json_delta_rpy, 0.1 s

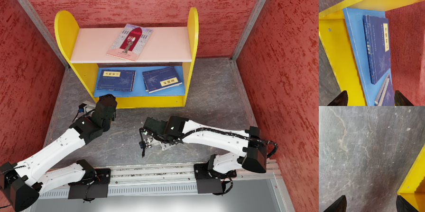R 141 -63 154, 31 10 -95, 89 32 32, 62. L 301 181 225, 87 7 -48, 49 -17 86, 59. Camera -125 -50 919, 49 0 -87, -4 -100 -2

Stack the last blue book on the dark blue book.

{"done": true}
